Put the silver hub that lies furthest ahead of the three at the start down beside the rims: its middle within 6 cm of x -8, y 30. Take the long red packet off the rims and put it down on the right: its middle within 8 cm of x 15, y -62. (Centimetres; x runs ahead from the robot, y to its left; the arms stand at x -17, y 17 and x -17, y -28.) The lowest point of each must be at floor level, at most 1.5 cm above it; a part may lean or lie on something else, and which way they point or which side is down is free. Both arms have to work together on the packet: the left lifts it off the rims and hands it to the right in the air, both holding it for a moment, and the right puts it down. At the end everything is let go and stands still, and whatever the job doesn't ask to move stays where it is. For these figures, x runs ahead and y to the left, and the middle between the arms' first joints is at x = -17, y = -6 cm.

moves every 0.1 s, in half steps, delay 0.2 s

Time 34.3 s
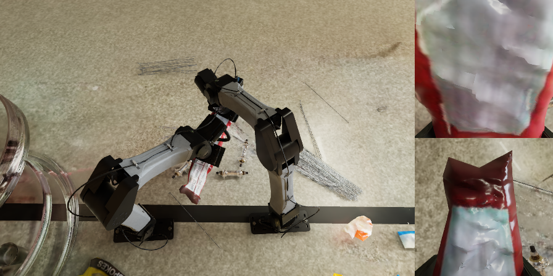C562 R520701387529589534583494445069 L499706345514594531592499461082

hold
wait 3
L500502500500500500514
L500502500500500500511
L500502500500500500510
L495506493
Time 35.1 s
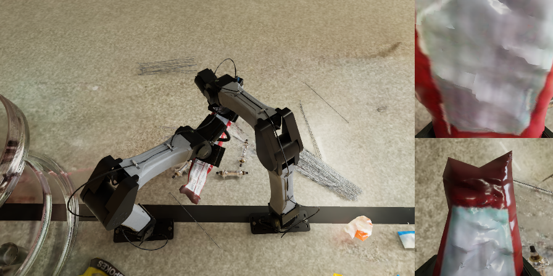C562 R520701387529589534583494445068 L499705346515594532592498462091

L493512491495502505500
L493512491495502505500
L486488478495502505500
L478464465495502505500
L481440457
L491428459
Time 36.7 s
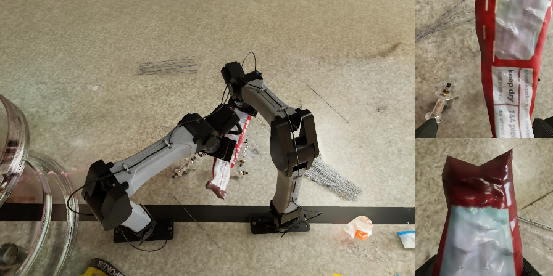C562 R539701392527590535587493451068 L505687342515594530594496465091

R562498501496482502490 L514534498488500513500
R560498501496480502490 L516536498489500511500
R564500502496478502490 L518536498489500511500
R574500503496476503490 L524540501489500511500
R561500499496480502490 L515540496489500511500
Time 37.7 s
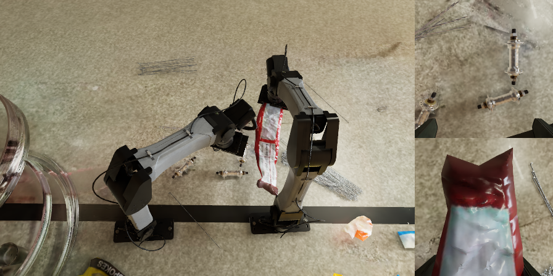C562 R568701397520592535594493466068 L515690346512596526595497468091

R561504511500476502490 L517544496489500511500
R571506516500474502490 L523546497489500511500
R559506515500480500490 L515544492489502511500
R558512517498480500490 L513546491489502511500
R564516518498478502490 L517546494489502511500
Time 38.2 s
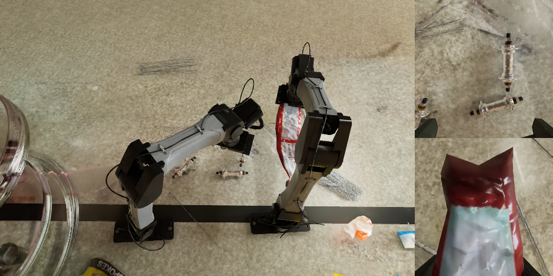C562 R584701398517592535596492473068 L520693348511596525595497470091

R574516521498476502490 L523550495486502512500
R561514511498480502490 L515550490486502512500
R559516509498480502490 L513550490489502511500
R563518510498478502490 L517548492489502511500
R575520515498476502490 L523550493489502511500
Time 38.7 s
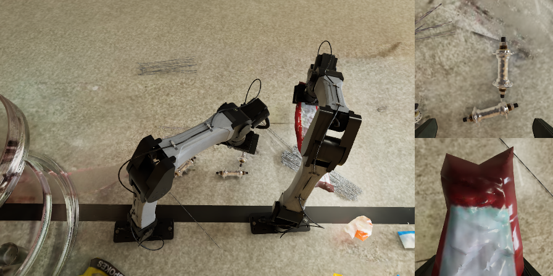C562 R596702400514593535598492481068 L523695349509597523596498470091

R559520509496480502490 L515550490489502511500
R562520507498480502490 L511552489487502510500
R567518510498478502490 L515550492487500510500
R577520515500476502490 L521552492487500510500
R559520509500480500490 L514552488487502510500
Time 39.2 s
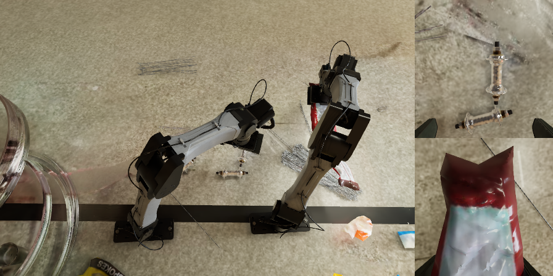C562 R610704402509593534599493492068 L528698351509597522596498472091

R560528505498482500490 L510550485487502510500
R562532507498482502490 L510546485487502510500
R565536514500482502490 L512546487489502511500
R556536507500484502490 L508548485489504511500
R546538501500488500490 L504548484489504511500
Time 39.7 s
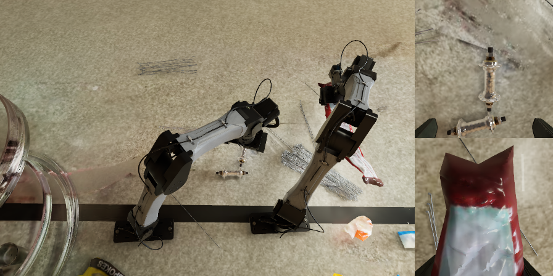C562 R623709404506594534600494501068 L532700353508597521596498473091

R532534504500492500490 L500544484489504511500
R525534507502494500490 L500544484489502511500
R523532507 L500542484489502511500
R521528507 L498544484489504511500
R522522505 L498544482489504511500
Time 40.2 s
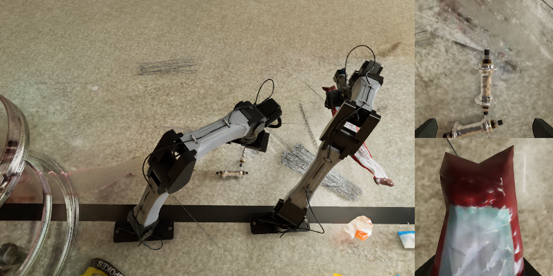C562 R629715404504594533600495504068 L533701353508598521596498473091

R522518505 L496542481489504511500
R521520507 L496542481489504511500
R522522505 L496542481489504511500
R522524505 L496542481489504511500
R518520502 L496542481489504511500
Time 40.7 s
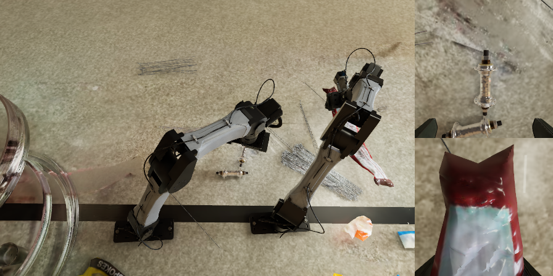C562 R631717404504594533600495505068 L534701353508598521596498473091

R514514504 L496542481489504511500
R512510503 L496542481489504511500
R512508503 L496536483491504509500
R512508503 L497520490493502505500
R512508503 L495508493
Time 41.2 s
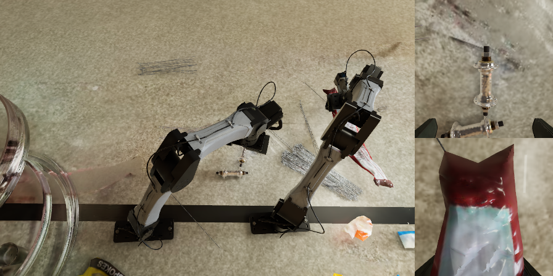C562 R632719404503594533600495505068 L534705352505598517596500472091

R512508503 L496506498
R510510501 L496506498
R510510501 L496506500
R510512501 L496504500
R510510501 L496504500
R510510501 L496504500
R510510501 L496504500
R510510501 L496504500
R510512501 L498504500
R510510501 L498504500
R506508499 L498504500
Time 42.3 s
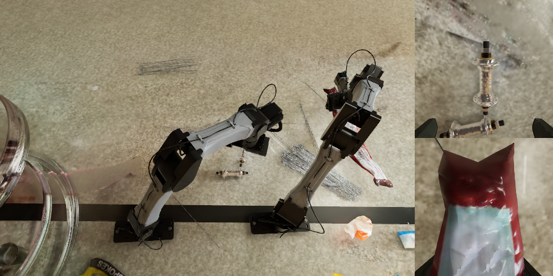C562 R633719405504594534600494505068 L533706351504599516596500472091

R504504500 L498504500
hold
hold
hold
hold
hold
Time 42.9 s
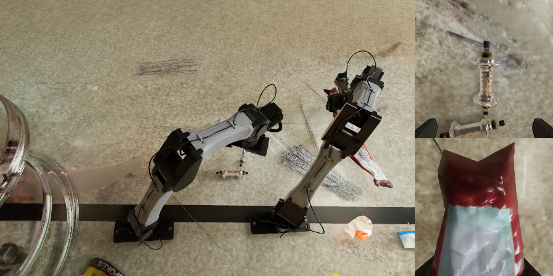C562 R633720404503594534600494505068 L533706351504599515596500472091

hold
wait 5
R500508500 L502526502500500500482
R500514500 L503550504500500500482
R498522498 L502572504500500502491
R495528493 L492580499495500507500
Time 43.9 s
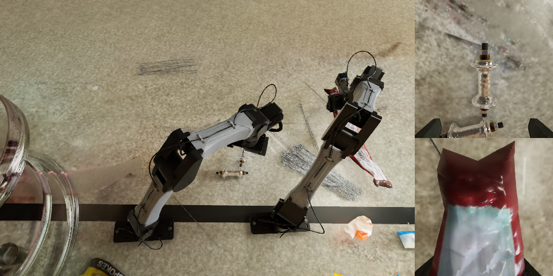C562 R634720405504593535600493505068 L535708352506598517596499472075

R491532489498498504490 L490570499495500505500
R490534487495498505490 L492554501
R488534482493500507490 L492542501
R488530482493500505490 L492536501
R488528484495500505490 L490532499
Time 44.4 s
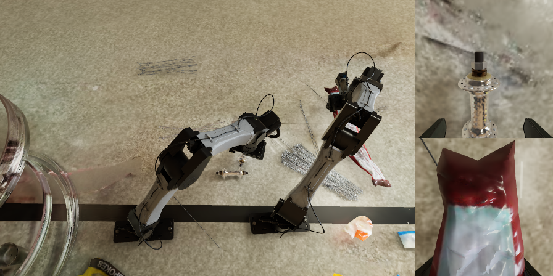C562 R635722407505593537600492506068 L536720353505599516596499472075

R488526484495500505490 L490530499
R488524484493500505490 L490528501
R490524485493500505490 L490528501
R490524485495500505490 L488530501
R490524485496500503490 L488524501
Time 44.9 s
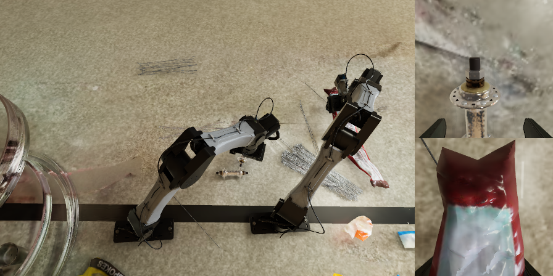C562 R635723406504593538600493506068 L536724353505599516596499472075

R490524485494500503490 L488518501
R488520482493500505490 L488514501
R488518484493500505490 L488510501
R488518484494500503490 L488510501
R488518484494500503490 L488510501
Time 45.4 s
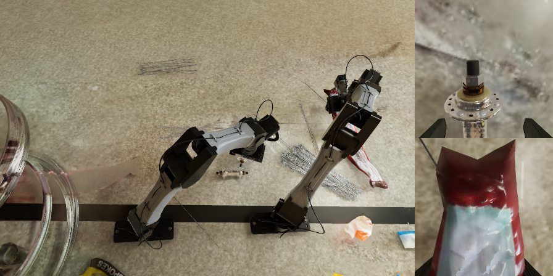C562 R635724407504592538600493506068 L536726353505599516596500471075

R488518484493500505490 L488510501
R488518484493500505490 L488510501
R488518484493500505490 L488510501
R488518484494500503490 L488510501
R488518484494500503490 L490508501
R490516485494500503490 L492504503
R491512489 L496502503
R491510489
R491510489
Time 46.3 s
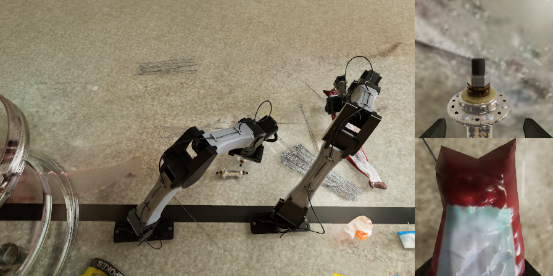C562 R635725406504593537600494506068 L535727353504599515596500472075

R491510489
R491510489
R491510489
R493508491
R495504493
R497500496
R497500496
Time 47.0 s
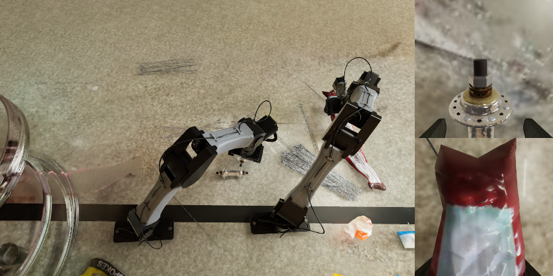C562 R634726405503593536600494506068 L535727353504599515596500472075

R497500496
R497500496
R497500496
R498500496
hold
R496498500
R496496500
R498496500502502502526 L500500500500500500460
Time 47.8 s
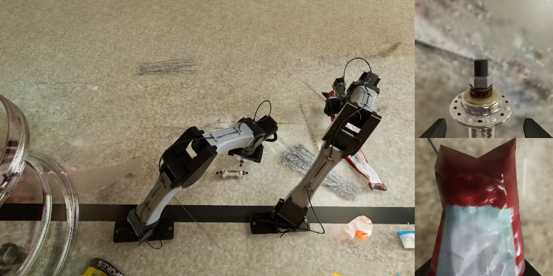C562 R634727404503594535600494506068 L535727353504599515596500472075

R498496500502502502526 L500500500502500500460
R498494502502500502521 L500500500500500500460
R498494504 L498500500500500502461
R498492504 L500500500500502502462
R499492506 L500500500500500500462
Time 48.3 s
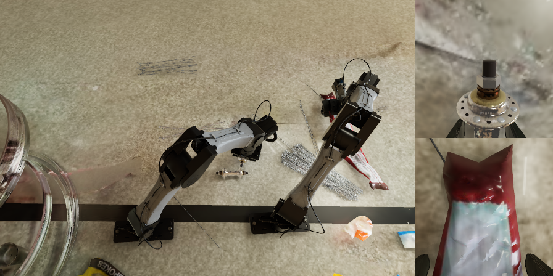C562 R634727404503594534600494506092 L535727353504599515596500472039

R499480506 L494472499
R499468506 L488446497
R501444508 L477404493
R507420513508502497500 L469364492505500495490
R510396513513502495500 L462362496512500487490
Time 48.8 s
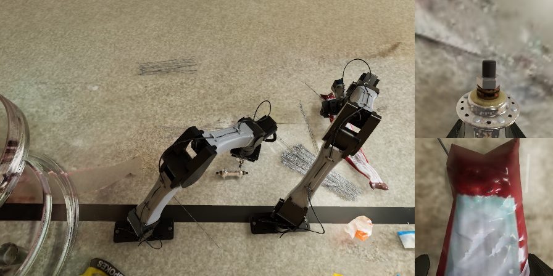C562 R632727401500595530600498506092 L531727350498599511596505472039

R511382509515502494500 L456378497516502482490
R511372505515500492500 L435412486512502487490
R515392510517500492500 L449448486507502495490
R504406498517500492500 L448464484505502495490
R490418481513500493500 L442468481507502493490
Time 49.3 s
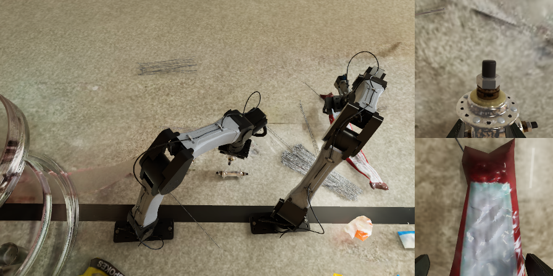C562 R631715399500595530600498506092 L519711348501599513596503472039

R476422465511500495500 L424462475507502493490
R484438478510500497500 L449458488509502493490
R488448482510500497500 L449460486507502493490
R488460480506500499500 L442468481507502493490
R483460476506500499500 L422472475507502495490
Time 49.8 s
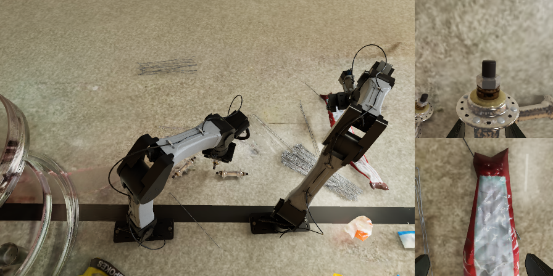C562 R628704394502594533600495506092 L507710344501599513596503472039

R490460487508500499500 L449468486509502493490
R493462491508500497500 L449470486509504493490
R495468491508500499500 L442476481507504493490
R493472489506500499500 L423478473505504495490
R497472496506500499500 L450474484507504493490
